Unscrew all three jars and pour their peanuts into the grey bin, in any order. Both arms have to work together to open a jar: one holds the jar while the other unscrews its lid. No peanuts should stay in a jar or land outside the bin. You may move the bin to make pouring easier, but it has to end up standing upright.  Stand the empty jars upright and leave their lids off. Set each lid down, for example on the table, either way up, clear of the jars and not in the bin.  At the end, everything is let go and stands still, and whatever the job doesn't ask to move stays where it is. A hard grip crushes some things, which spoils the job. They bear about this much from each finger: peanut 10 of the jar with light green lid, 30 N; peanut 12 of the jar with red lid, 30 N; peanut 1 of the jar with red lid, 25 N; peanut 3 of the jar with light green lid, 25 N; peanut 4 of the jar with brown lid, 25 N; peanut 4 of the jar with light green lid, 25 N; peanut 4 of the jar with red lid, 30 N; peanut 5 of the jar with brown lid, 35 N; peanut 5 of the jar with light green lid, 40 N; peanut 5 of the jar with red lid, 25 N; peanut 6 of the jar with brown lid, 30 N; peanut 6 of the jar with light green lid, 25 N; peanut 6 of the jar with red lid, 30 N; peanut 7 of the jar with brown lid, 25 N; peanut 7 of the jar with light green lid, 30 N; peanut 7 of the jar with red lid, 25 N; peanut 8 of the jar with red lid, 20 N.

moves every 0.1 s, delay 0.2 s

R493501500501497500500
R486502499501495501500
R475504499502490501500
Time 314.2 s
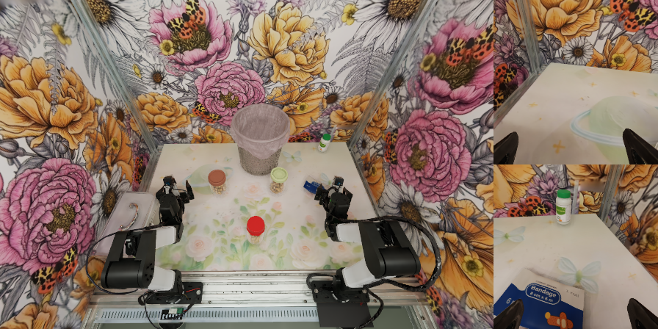C551 R591700375528529591596492473096 L417691378477519595597501523095

R465504499504487502500
R459503499505484502500
R457500499507483502500
R457497499508483503500
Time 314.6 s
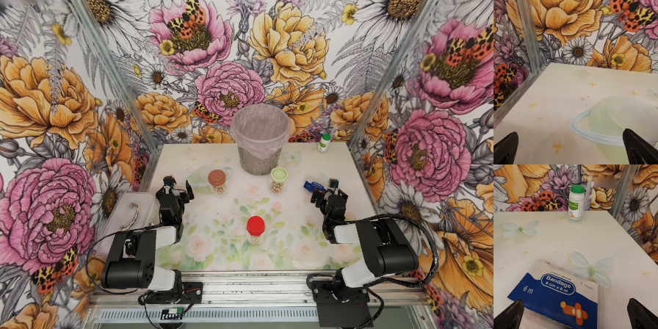C551 R582704374518530594598492483096 L417691378477519595597501523095

R457495499508483503500
R456494499508482503500
R456493498509482503500
R456494497508482503500
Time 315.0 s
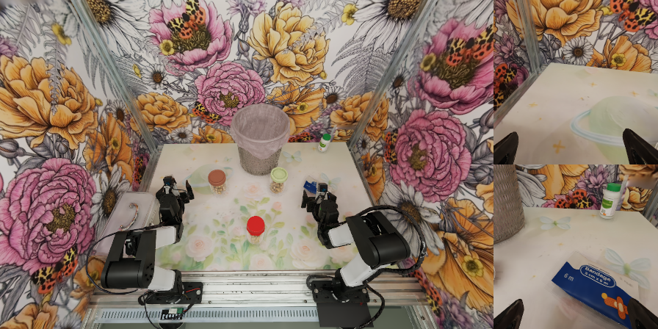C551 R569706373501528596600495501096 L417691378477519595597501523095

R456495495508482503500
R458492496508483503500
R463493495508485503500
R469492496507487503500
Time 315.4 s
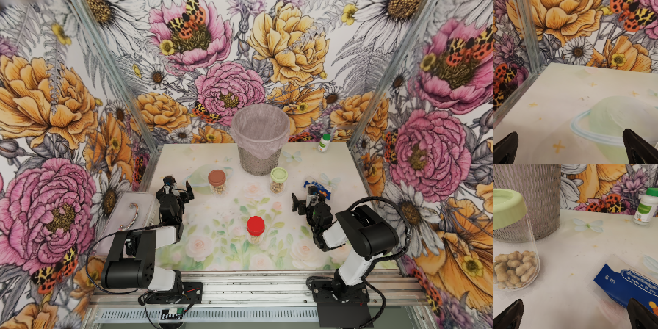C551 R556708372483525595598498519096 L417691378477519595597501523095

R474491497507489502500
R478491498507491502500
R481491499506493502500
R484492500506494501500
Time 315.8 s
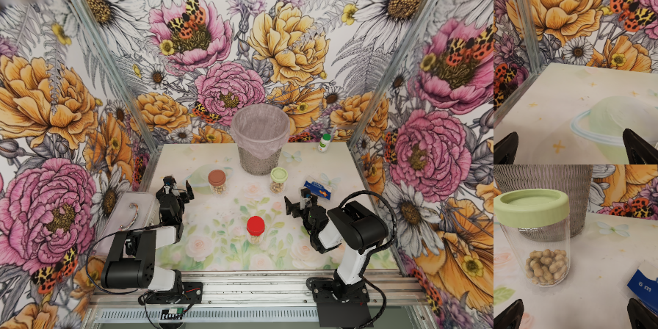C551 R548708371471522593596499530096 L417691378477519595597501523095

R486491501506495501500
R487491501506495501500
R486491501505495502500
R486491501505495502500
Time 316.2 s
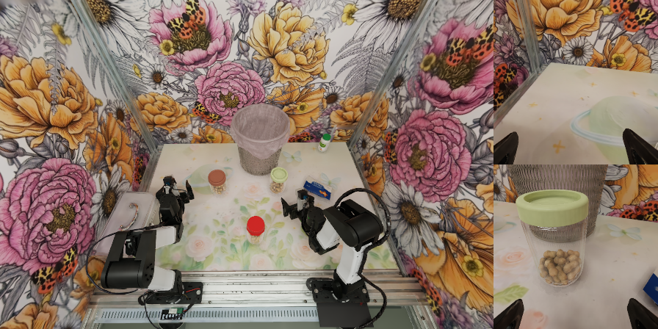C551 R545709370467521592594499534096 L417691378477519595597501523095

R488491502505496502500
R492492503504497501500
R494492503504498501500
R495492503504498501500
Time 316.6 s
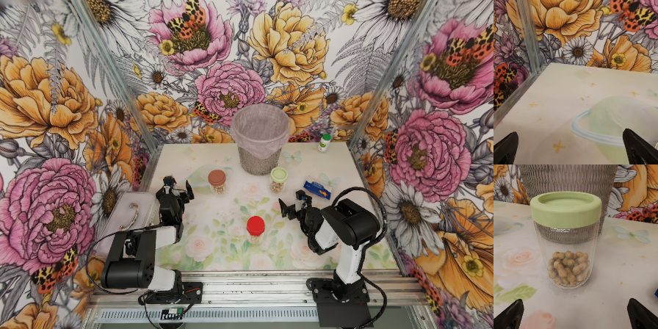C551 R542709370464520591593499537096 L417691378477519595597501523095

R496492503504498501500
R496492503504499501500
R496493503504499501500
R497493503504499501500
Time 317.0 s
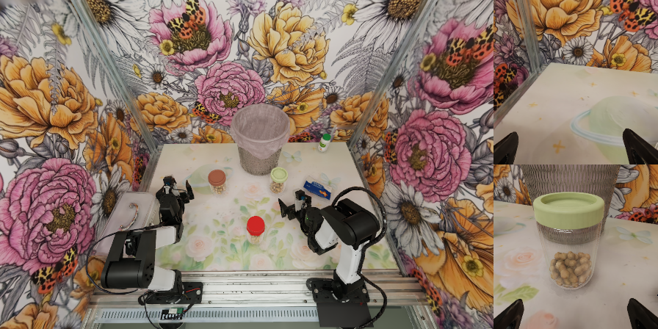C551 R542708369463519591593500538096 L417691378477519595597501523095

R497493503504499501500
R497492503504499501500
R497493503504499501500
R497493503503499501500
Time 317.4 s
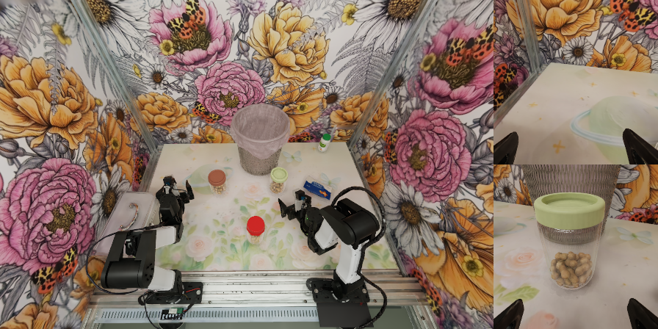C551 R542708369463519591592500538096 L417691378477519595597501523095

R497493503503499500500
R497493503503499500500
R497493503503499500500
R497493503503499501500
R497493503503499501500
R497493503503500500500
R497493503503500500500
R498493503503500500500
R497493503503499501500
R497493503503499501500
R497493503503500501500
R498493503503500500500
R498493503503500500500
R497493503503500501500
R494495509504499501500
R491496516504499501500
R486499525505499501500
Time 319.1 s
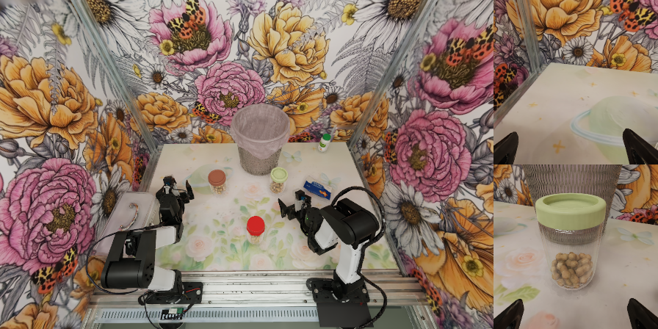C551 R541708370462518591592500538096 L417691378477519595597501523095

R483500530506500502500
R482503533506500502500
R482503533506500502500
R484500532506500502500
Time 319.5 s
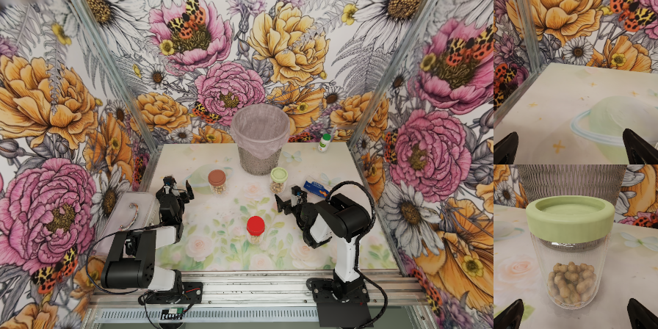C551 R537711379462516591592500539096 L417691378477519595597501523095

R486499531506500502500
R489500524505500501500
R491503519503500500500
R495503510 L506496502499502499500
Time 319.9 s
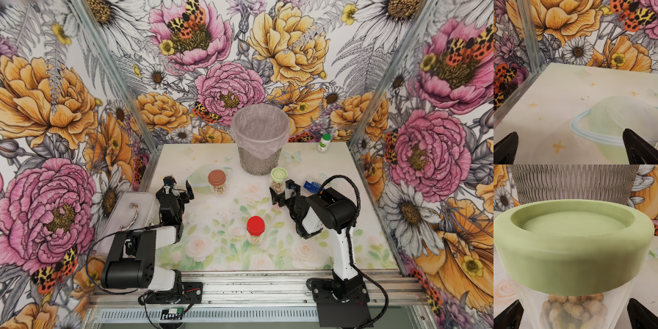C551 R532711389461510592592500539096 L417691378477519595597501523095

R497502505 L512492504497504498500
R499503502 L522482507495507496500
R499503502 L529470510496509495500
R499503502500500499469 L534466509494511493500
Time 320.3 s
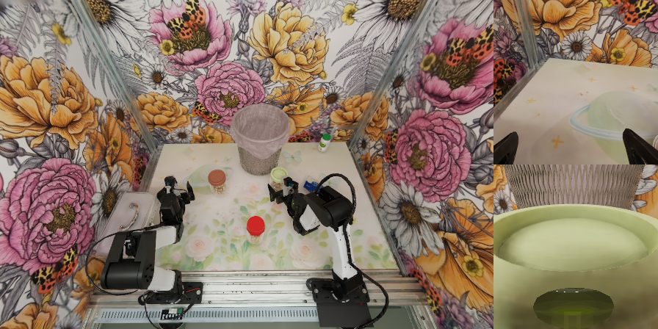C551 R532711391461509592592500539096 L419691379480524595598501521095

R499503502500500499469 L536474506490512493500
R499503502500500499483 L536480502486512493500
R499503502500500499485 L537482500485512493500
R499503502500500499485 L536481497485512493500
